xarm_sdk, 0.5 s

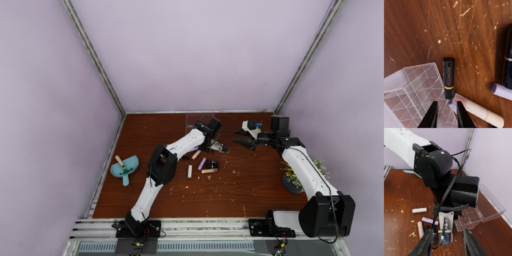R 324 -147 272, 32 91 -28, 95 -28 16, 40. L 409 -34 61, 32 -12 -94, -88 34 -34, 25. Camera -116 46 872, 64 1 -77, -1 -100 -2
right.set_servo_cartesian([323.8, -147.5, 271.6, 150.0, -71.4, 102.0])
right.set_gripper_position(371)
left.set_servo_cartesian([408.6, -33.6, 60.5, -160.2, 0.3, -111.1])
left.set_gripper_position(234)

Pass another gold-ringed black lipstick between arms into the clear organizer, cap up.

right.set_servo_cartesian([323.5, -147.4, 271.8, 150.1, -71.3, 101.9])
right.set_gripper_position(375)
left.set_servo_cartesian([411.3, -37.4, 46.9, -160.2, 0.2, -110.8])
left.set_gripper_position(232)
